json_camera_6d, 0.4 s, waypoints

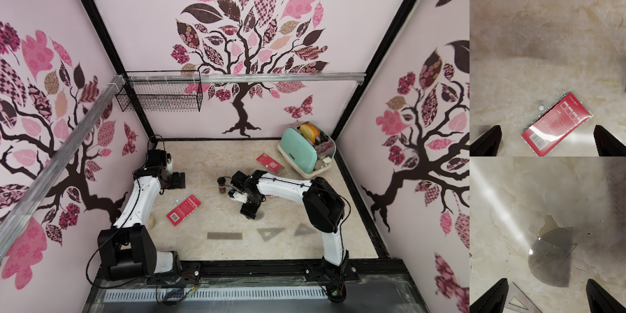R 79 247 875, 1 65 76, 45 -68 58, 77. L -278 118 840, -3 23 97, 100 -8 5, 92. Camera 881, -1 -64 -76
{"right": {"position": [0.079, 0.247, 0.875], "rotation": [-0.894, -0.337, 0.295, 0.448, -0.683, 0.577], "gripper": 0.077}, "left": {"position": [-0.278, 0.118, 0.840], "rotation": [-0.091, -0.970, 0.226, 0.995, -0.081, 0.051], "gripper": 0.092}}

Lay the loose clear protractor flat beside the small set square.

{"right": {"position": [0.091, 0.273, 0.899], "rotation": [-0.916, -0.296, 0.269, 0.400, -0.702, 0.590], "gripper": 0.078}, "left": {"position": [-0.278, 0.117, 0.840], "rotation": [-0.088, -0.971, 0.223, 0.995, -0.077, 0.058], "gripper": 0.092}}
